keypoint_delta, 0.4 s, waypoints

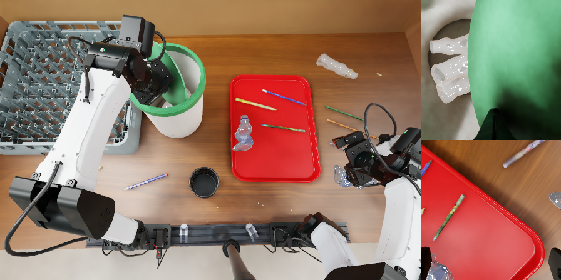R 381 643 164, -6 89 46, 46 43 -78, 91. L -132 556 329, 15 92 35, 76 -33 55, 0. Camera 785, 0 95 31, 100 0 0

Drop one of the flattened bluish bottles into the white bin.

R602528501557563443470490386 L500500500500500500500500500
